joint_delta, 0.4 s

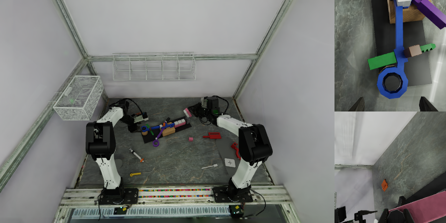R joints 13 106 69 6 -28 59, 488 -116 166, 64 62 -46, -13 -50 -86, 17. L joints 1 112 84 -53 28 74, 396 229 88, 13 -48 -87, -97 -26 0, 66. Camera -114 58 871, 64 -2 -77, -2 -100 1

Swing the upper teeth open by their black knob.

R426538476614343648487 L500500500500500500499
